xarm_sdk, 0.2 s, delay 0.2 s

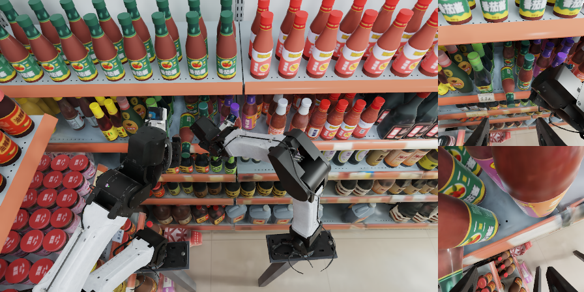R 362 12 80, 59 -1 -80, -44 -84 -31, 72. L 239 147 313, 87 -13 -47, -15 -99 -1, 51. Camera -172 25 881, 55 -2 -84, -7 -100 -2
right.set_servo_cartesian([362.2, 12.0, 79.7, -158.8, -30.4, -38.9])
right.set_gripper_position(650)
left.set_servo_cartesian([239.0, 147.0, 313.0, -178.5, -61.8, -10.2])
left.set_gripper_position(457)

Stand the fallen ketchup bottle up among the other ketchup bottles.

right.set_servo_cartesian([368.3, 57.1, 80.4, -171.2, -37.8, -23.1])
right.set_gripper_position(656)
left.set_servo_cartesian([221.8, 166.1, 363.5, -181.9, -65.2, -8.6])
left.set_gripper_position(455)
